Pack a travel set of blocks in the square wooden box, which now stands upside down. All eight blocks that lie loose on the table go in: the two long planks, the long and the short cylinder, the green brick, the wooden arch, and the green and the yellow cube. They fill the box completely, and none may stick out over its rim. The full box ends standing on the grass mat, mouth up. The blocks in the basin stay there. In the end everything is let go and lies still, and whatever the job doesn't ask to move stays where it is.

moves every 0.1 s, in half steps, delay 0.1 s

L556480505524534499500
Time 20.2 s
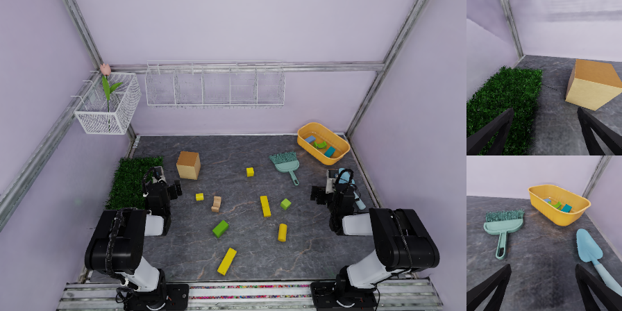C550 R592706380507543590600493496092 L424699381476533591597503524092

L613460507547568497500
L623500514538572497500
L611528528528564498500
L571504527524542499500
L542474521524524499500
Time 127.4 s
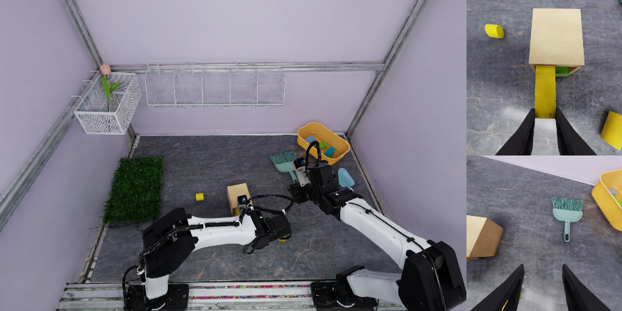C550 R555690367476573564594500535054 L505705337483582555596502527028

L494492549504504499490
L495492551506504497490
L494492552506502497490
L494500544506502500490
L494510538503502503490
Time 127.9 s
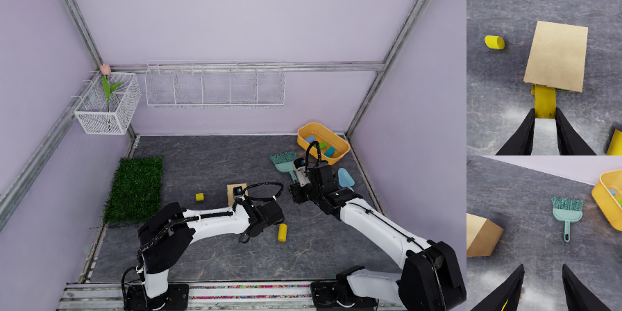C550 R555690367476573564594500535054 L501705345482582555596502527028

L501510524
L505508517
L507508510
L507508510
L507508510
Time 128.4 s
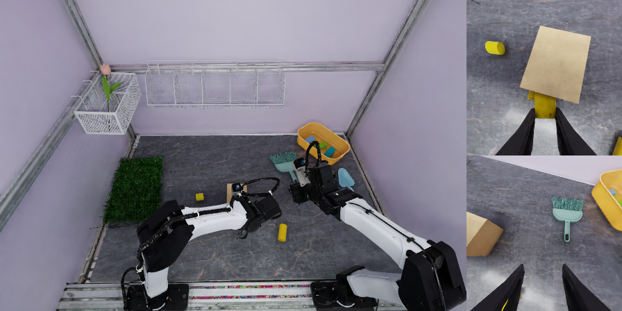C550 R555690367476573564594500535054 L500705347482582555596503527028

L507508510
L505508509
L504508507
L500506503
hold
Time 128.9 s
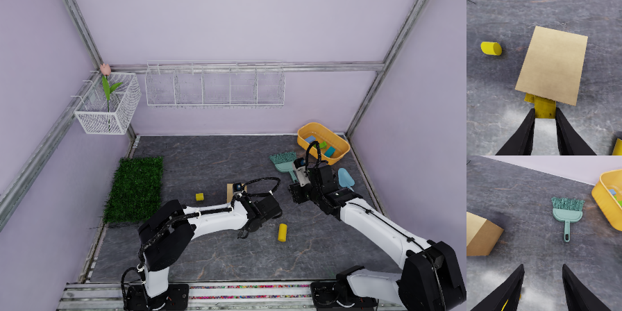C550 R555690367476573564594500535054 L501707348483581556597502526028

hold
hold
hold
hold
L501490501500510497490
L503480506503524494490
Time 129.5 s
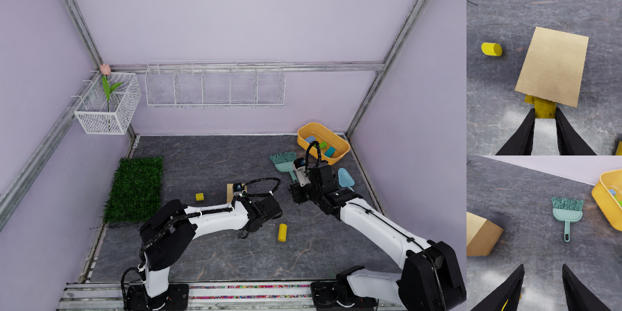C550 R555690367476573564594500535054 L501707349483581556597503526028

L496480504503530494490
L493476501503532492490
L494478500502530490490
L496484498500530492490
L496488501499526493490
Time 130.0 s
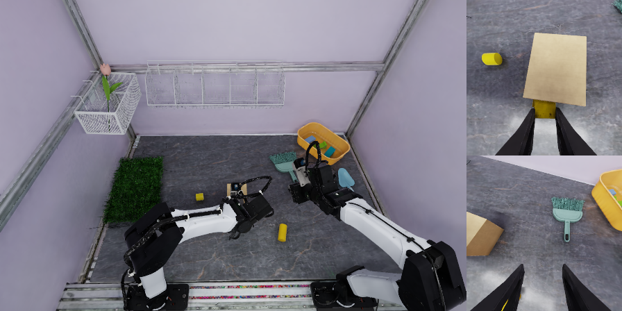C550 R555690367476573564594500535054 L497706349491580559599504510028

L493488504499520493490
L494498508497512494490
L494506511497506497490
L497506508497504497490
L500506503
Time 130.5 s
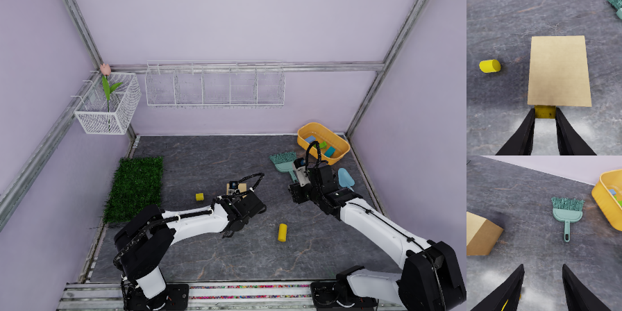C550 R555690367476573564594500535054 L495706351495580559600504503028

L499506499
L500506497
L500506497
L502506496
L502506496
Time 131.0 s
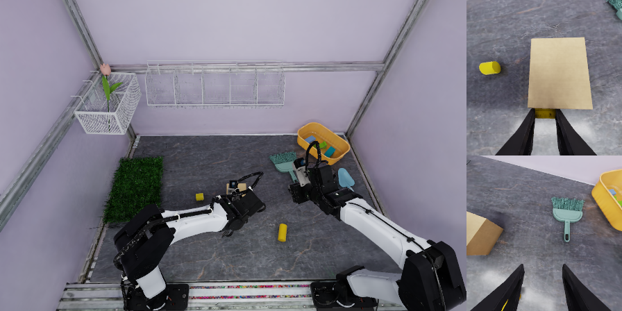C550 R555690367476573564594500535054 L495706351495580559600504503028

L502502496
hold
hold
hold
hold
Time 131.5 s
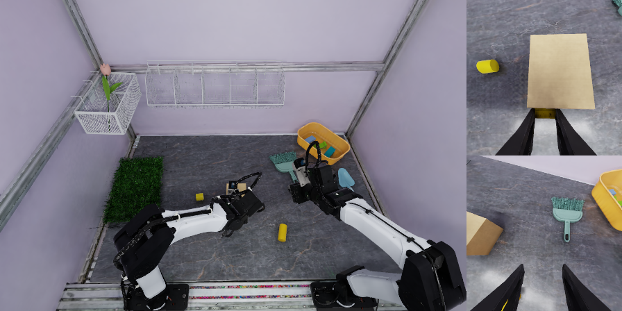C550 R555690367476573564594500535054 L495707351496581558600504502028

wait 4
L500496500500498497518
L501496501502498496518
L503492489503498494513
L505490476507500493500
L505496465506502495500
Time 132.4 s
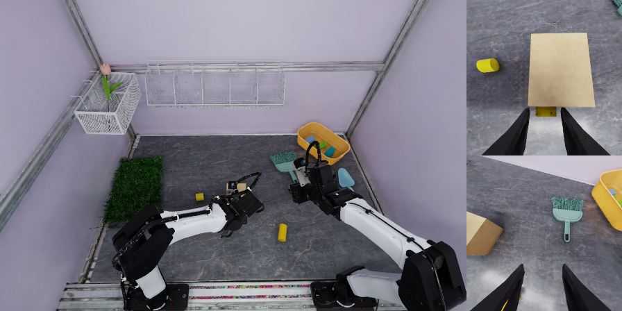C550 R555690367476573564594500535054 L494707350497581558600502503045

L509504459504504496500
L511502476506502497464
L510500493506500497464
L504506513506496500480
L496516523503494503500
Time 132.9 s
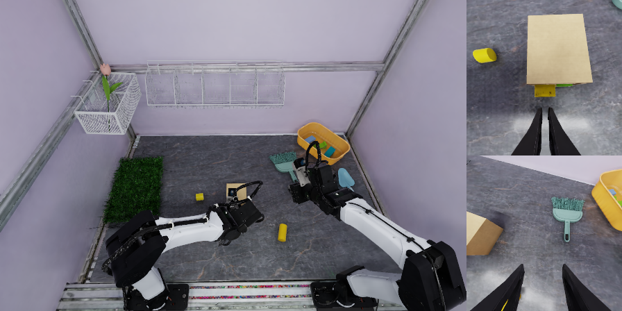C550 R555690367476573564594500535054 L495708344500581558600501499009

L495516521503494506500
L495518515503496506500
L500512511
L501508510
L500508508
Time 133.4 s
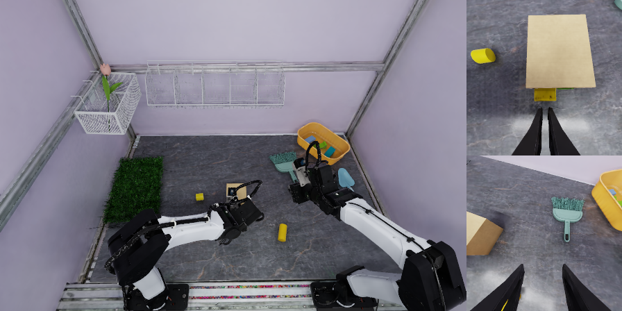C550 R555690367476573564594500535054 L495709345499581558600501500009

L500508508
L498508507
L500504506
L500498506
L501496504
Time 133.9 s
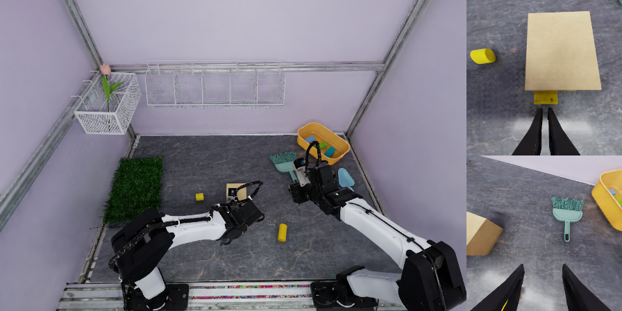C550 R555690367476573564594500535054 L495710346497581559600503501009

hold
hold
hold
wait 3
L504498510
L505500520500502500500
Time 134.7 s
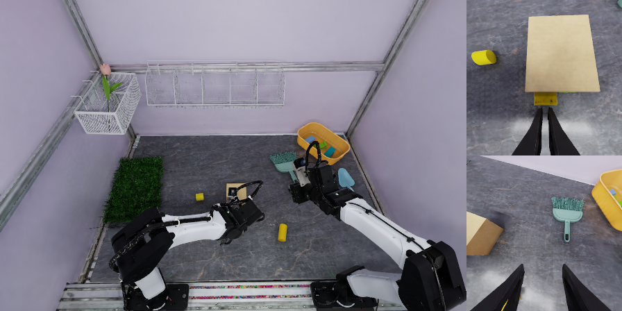C550 R555690367476573564594500535054 L495710347497580559600503501009

L500500527
L500502527
L502502517
L505504509
L506506500
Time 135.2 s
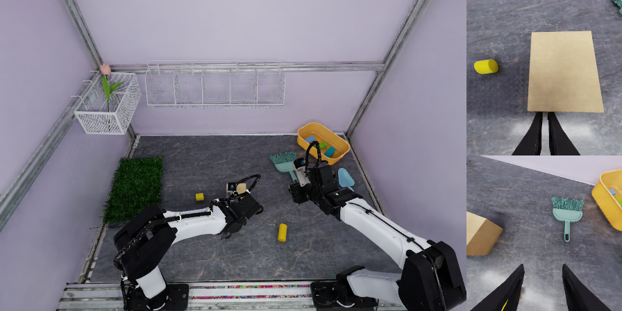C550 R555690367476573564594500535054 L494709352496579561600504502009

L506506497
L506506497
L507506496
L506504497
L506502497
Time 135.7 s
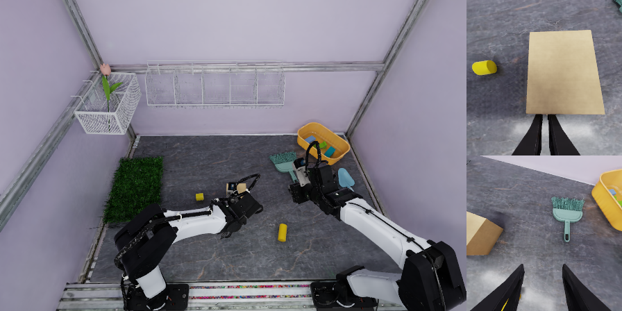C550 R555690367476573564594500535054 L495710352497580560600503501009

hold
hold
hold
hold
L503476489499506501500
L506452478497514503500
